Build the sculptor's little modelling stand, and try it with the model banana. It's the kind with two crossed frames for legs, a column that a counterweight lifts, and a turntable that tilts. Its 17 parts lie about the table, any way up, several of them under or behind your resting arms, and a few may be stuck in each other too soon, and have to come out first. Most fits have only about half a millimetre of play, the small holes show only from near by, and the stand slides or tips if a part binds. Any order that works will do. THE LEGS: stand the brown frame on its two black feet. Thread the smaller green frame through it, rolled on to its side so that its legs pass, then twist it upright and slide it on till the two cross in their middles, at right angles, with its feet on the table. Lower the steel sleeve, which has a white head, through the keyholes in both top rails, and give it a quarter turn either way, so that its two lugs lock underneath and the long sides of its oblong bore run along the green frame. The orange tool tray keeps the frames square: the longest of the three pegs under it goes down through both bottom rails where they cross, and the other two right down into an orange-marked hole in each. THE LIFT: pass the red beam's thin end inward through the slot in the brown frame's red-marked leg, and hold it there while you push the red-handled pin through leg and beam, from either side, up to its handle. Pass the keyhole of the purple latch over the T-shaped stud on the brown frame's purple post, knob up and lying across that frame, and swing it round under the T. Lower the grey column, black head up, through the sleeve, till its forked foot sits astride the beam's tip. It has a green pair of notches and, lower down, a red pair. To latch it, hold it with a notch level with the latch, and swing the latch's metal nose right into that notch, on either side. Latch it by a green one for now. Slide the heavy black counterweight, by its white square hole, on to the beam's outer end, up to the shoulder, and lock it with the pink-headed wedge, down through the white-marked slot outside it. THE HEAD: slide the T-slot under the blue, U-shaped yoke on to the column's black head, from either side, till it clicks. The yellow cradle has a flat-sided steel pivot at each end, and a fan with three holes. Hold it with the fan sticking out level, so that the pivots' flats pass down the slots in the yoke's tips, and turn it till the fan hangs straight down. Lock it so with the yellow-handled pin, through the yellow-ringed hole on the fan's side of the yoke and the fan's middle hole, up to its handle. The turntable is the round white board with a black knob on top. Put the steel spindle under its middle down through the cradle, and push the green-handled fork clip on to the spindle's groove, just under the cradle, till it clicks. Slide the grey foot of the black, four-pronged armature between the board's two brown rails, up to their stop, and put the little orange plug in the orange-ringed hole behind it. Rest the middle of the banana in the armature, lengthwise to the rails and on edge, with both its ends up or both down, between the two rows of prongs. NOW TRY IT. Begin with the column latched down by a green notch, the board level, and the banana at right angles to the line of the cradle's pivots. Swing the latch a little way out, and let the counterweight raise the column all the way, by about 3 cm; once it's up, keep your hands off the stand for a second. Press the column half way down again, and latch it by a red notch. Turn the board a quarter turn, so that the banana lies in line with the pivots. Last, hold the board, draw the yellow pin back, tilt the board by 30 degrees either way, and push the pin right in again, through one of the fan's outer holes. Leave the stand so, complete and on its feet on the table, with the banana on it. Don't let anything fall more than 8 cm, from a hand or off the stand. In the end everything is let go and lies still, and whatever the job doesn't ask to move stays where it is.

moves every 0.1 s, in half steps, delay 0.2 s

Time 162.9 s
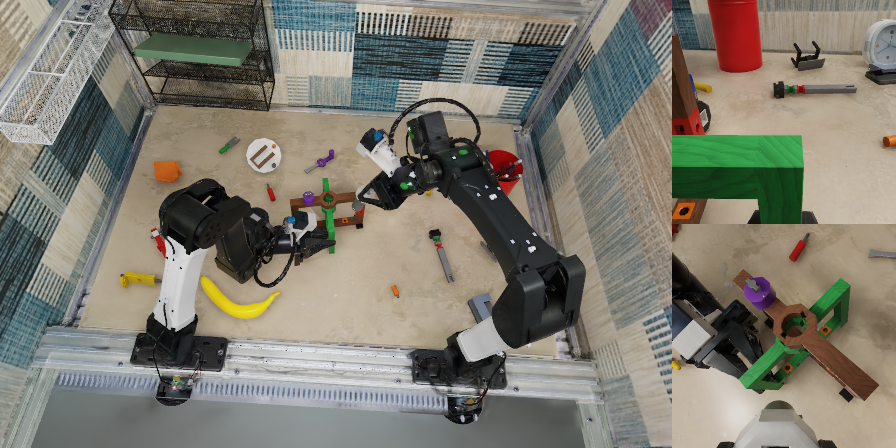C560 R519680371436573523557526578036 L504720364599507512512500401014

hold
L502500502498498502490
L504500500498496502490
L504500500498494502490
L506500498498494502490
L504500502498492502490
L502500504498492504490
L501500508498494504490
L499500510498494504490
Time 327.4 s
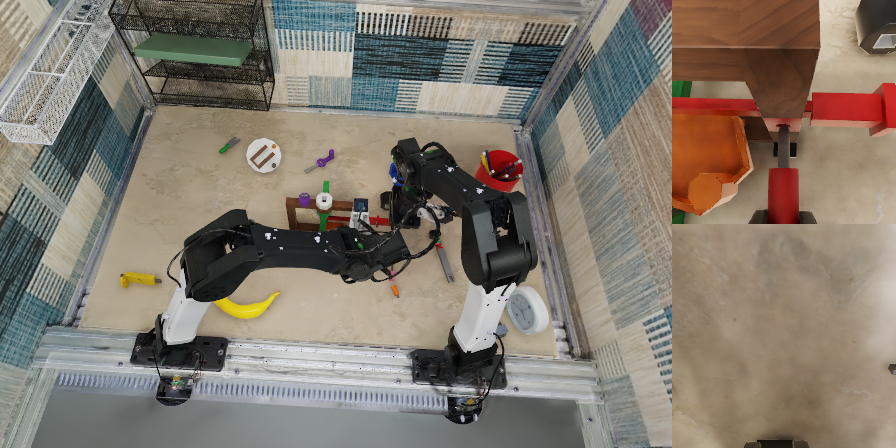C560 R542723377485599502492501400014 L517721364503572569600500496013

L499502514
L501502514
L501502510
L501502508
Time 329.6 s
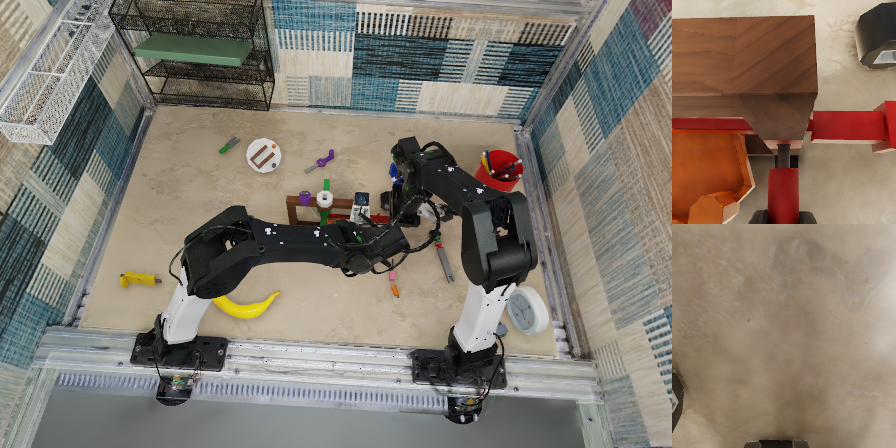C560 R542723379486599505491504400014 L518720368503572569600501494013

R497502486494498500490 L499500512498504496490
R497502488 L499500508494500496490
R497502488 L500500506492496495490
R497502488 L502500504494492494490
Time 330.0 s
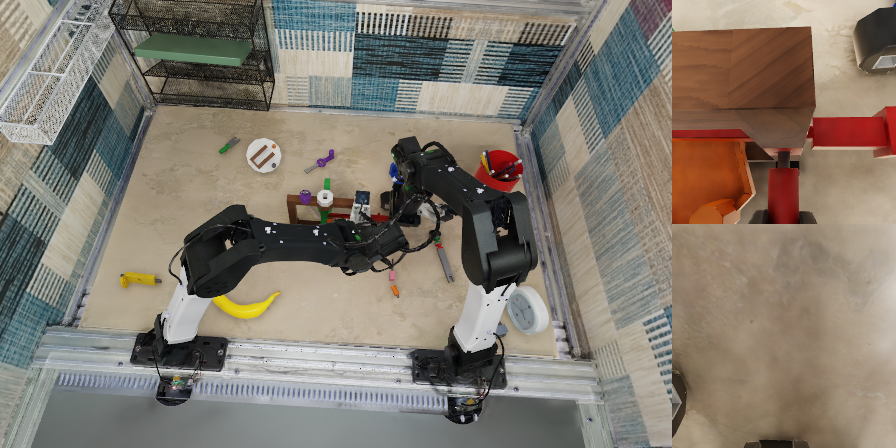C560 R543723379486599505491504400014 L518721369504571570600502492013

R497502488 L504502502498490494490
R498502494 L502500502502494496490
L500500498504500496490
hold
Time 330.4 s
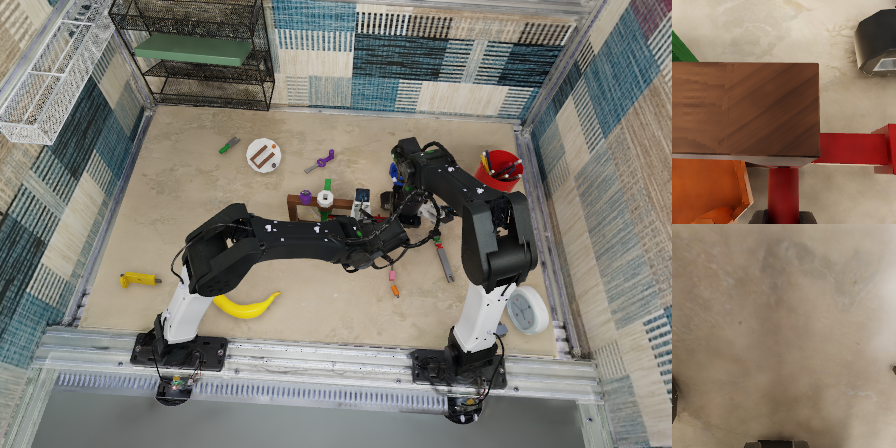C560 R543723378486599503491502400014 L518720370504573569600501494013

hold
hold
hold
hold
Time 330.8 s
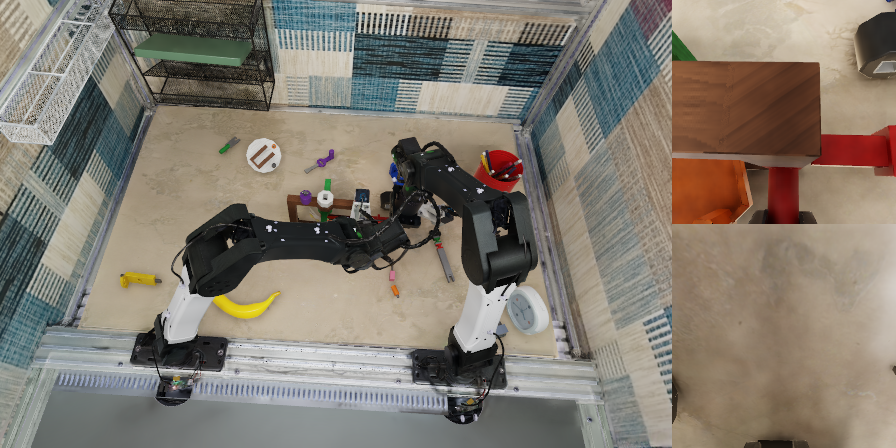C560 R543723378486599503491502400014 L518721370504572569600501494013

L500500498500500498521
L500500498500500498521
L500500498500500498517
R501500512 L498500494
R504500520508506499490 L497500490
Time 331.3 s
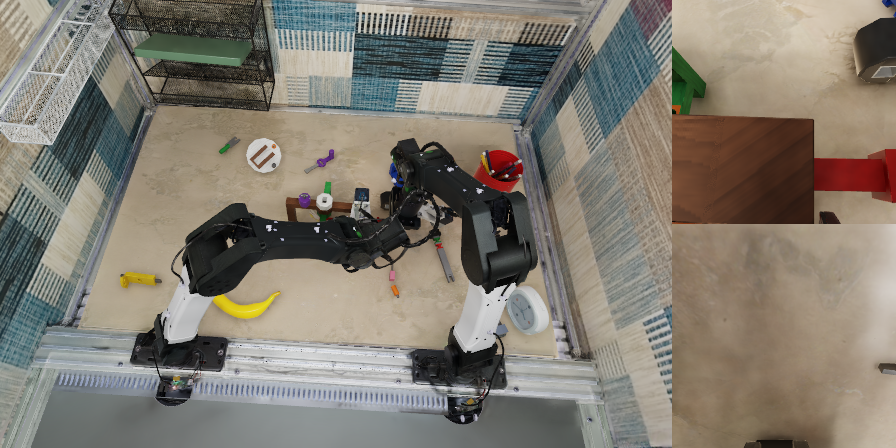C560 R542723375486599500493499400014 L518720371504571570600500495032

R506500522508506499490 L499498492
R506500522508506499490 L501484486
R504500522508506499490 L500474480
R504500522508506499490 L498444470498500502500
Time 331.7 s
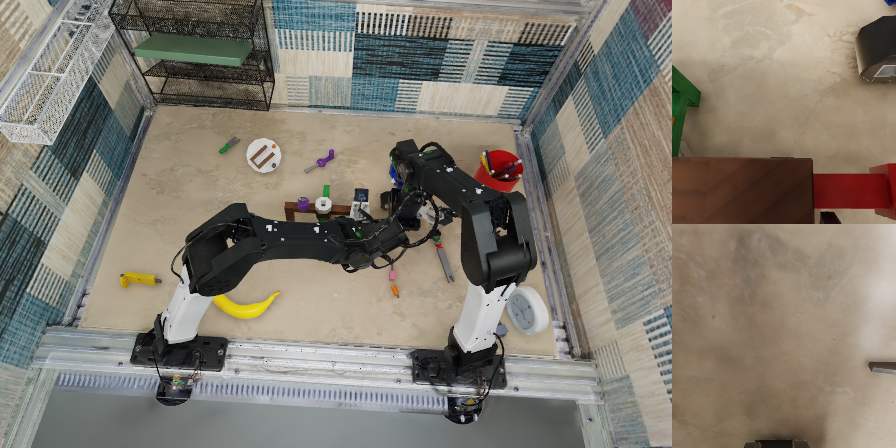C560 R542723374485599498494498400014 L518721370504572570600500495032

R505500518508506499490 L501414462
R505500516506504500490 L504414472
R505500510 L501426486504498494500
R504500504 L494450496504496496500
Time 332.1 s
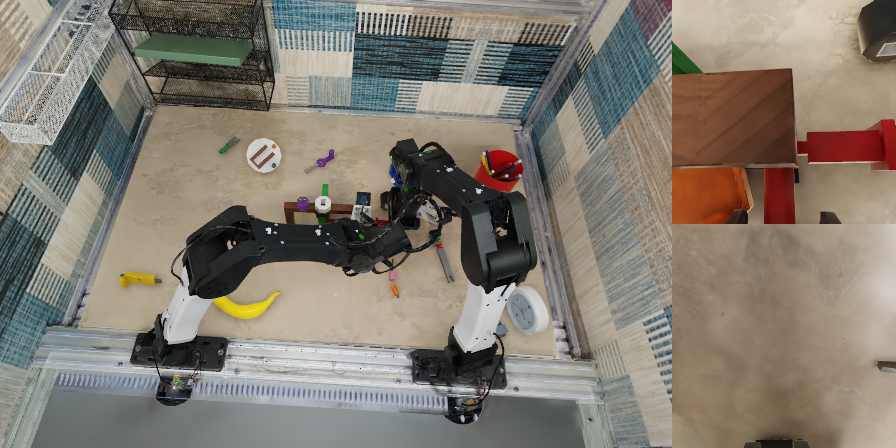C560 R541723376485599501494500400014 L518718366502573568600504493032

R504500504 L494466500
R504500502 L498468502504496496500
L502466504504496494500
L502468504506498494500
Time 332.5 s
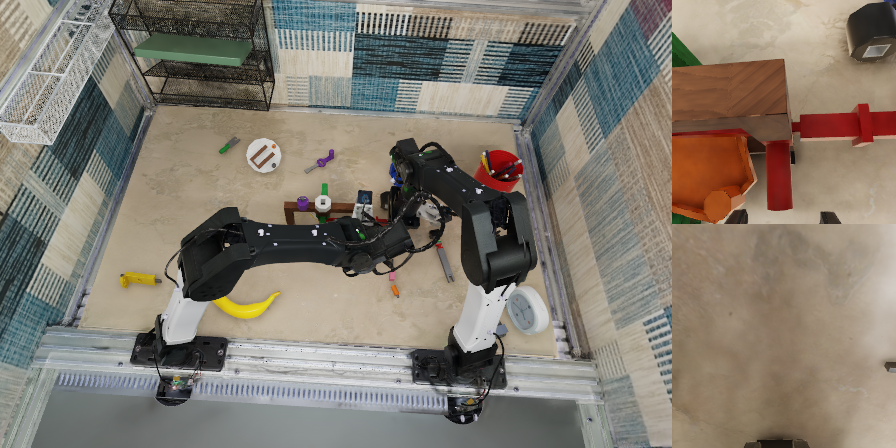C560 R541723376485599502494501400014 L518715364502574567600504492032

L502472504504498496500
L500482504
L500494504
hold
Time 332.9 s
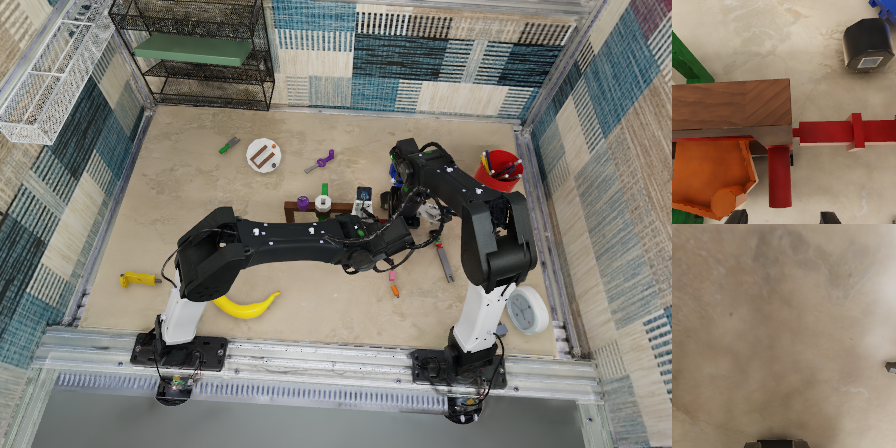C560 R542723376485599502494501400014 L518711364503573568600501494032

L498504498
L498504498
L498504500
L498504500
L500504500
L500504498
L500504500
L500504500
L500504500
R500500502 L500504500
R500500504502496502490 L500504500
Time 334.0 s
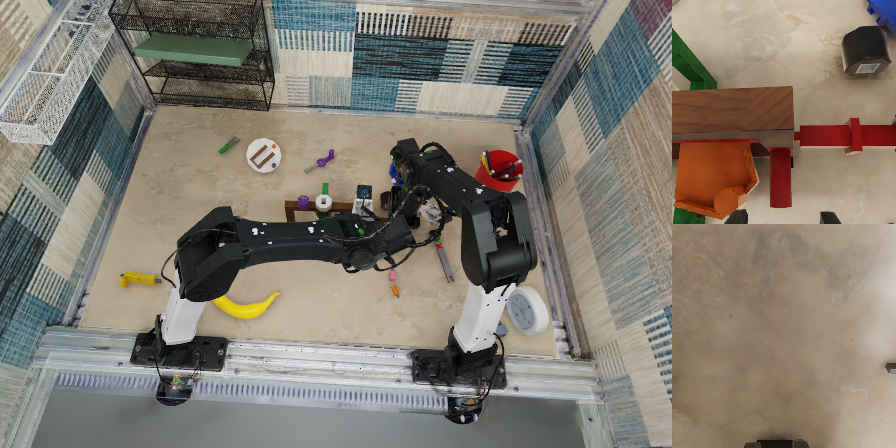C560 R542723376485599502493501400014 L518710365503573569600501494032

R500500506504494504490
R501500508506494504490 L500504498
R501498508506492504490
R501498508506492502490
R501496508506494500490
R500496506506494500490
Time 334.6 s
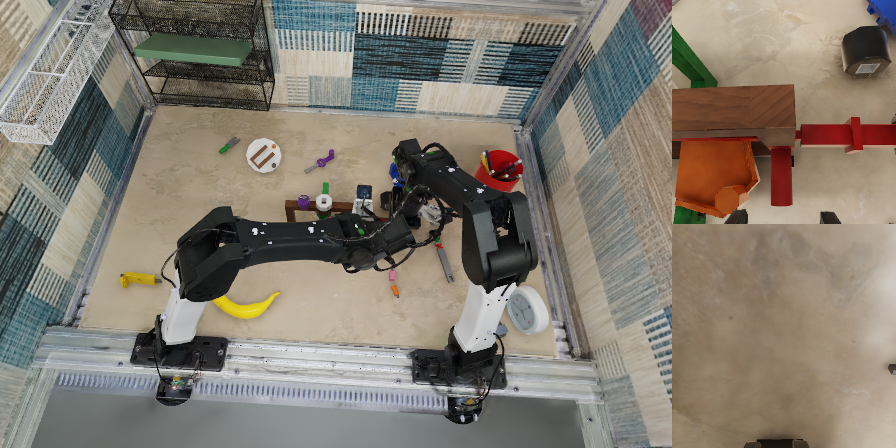C560 R542724377483599502493501400014 L518710365503573569600501494032

R500496506504494500490
R500496504504494500490
R500496504
R500496502
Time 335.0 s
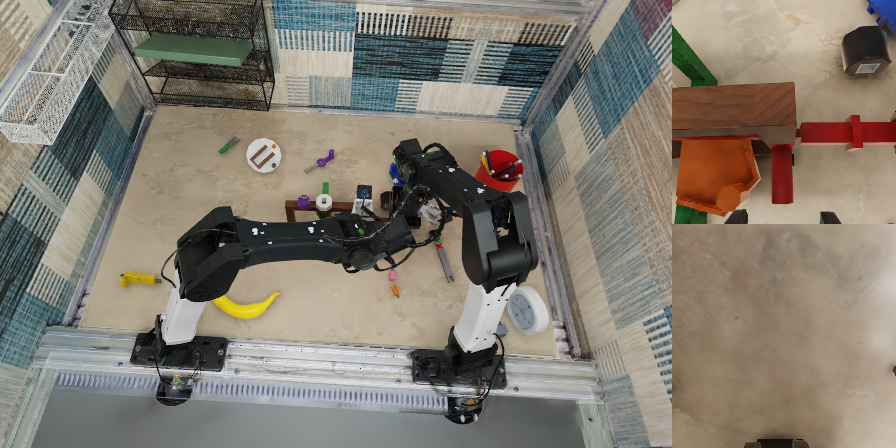C560 R542724377483598503494502400014 L518710365503573569600501494032

R500496500
R500496500
R500496498
R500496498
